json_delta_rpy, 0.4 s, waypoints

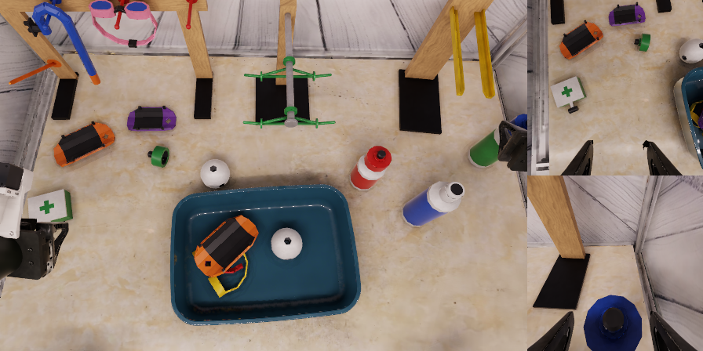R 477 -496 150, 90 -3 -43, -4 -100 -2, 72. L 253 328 225, 54 -4 -84, -8 -100 0, 51. Camera 154 -4 754, 34 1 -94, 2 -100 0

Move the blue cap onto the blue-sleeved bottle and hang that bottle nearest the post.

{"right": {"position": {"x": -0.6, "y": -0.4, "z": 1.4}, "rotation": {"roll": 0.0, "pitch": 0.0, "yaw": -0.1}, "grip": 0.34}, "left": {"position": {"x": -0.2, "y": -0.2, "z": 0.2}, "rotation": {"roll": -0.1, "pitch": 0.0, "yaw": 0.0}}}
